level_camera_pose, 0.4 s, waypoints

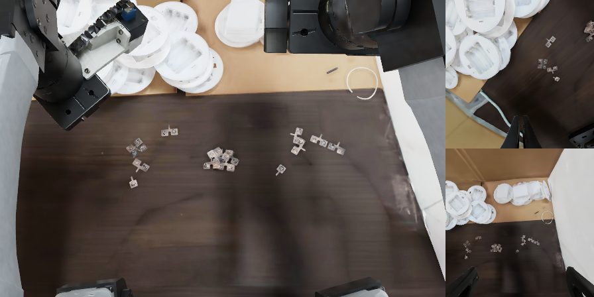R 102 389 272, 2 86 51, 100 -1 -2, 93. L -181 529 263, -2 98 22, 67 18 -72, 6. Camera 712, -1 94 34, 100 1 0
R525597318502586551600499498093 L455632316498598522567518428006

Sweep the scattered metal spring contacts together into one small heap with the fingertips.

L455655316481597512503513401006
